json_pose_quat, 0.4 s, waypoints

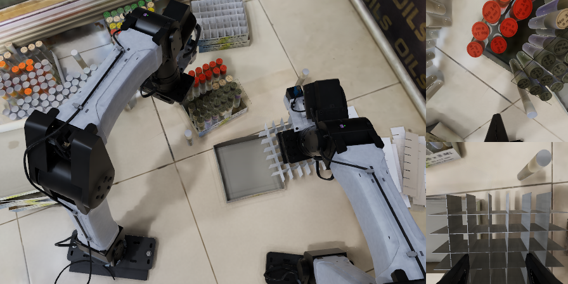R 274 -168 112, 26 7 -96, 36 -93 3, 63. L 343 126 129, -2 0 -100, -34 -94 1, 0. Camera 35 -3 810, 30 3 -95, 11 -99 0
{"right": {"position": [0.274, -0.168, 0.112], "rotation": [0.011, -0.974, -0.181, -0.135], "gripper": 0.063}, "left": {"position": [0.343, 0.126, 0.129], "rotation": [0.002, 0.985, -0.173, -0.008], "gripper": 0.000}}

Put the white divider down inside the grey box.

{"right": {"position": [0.228, -0.103, 0.119], "rotation": [-0.036, -0.978, -0.180, -0.101], "gripper": 0.057}}
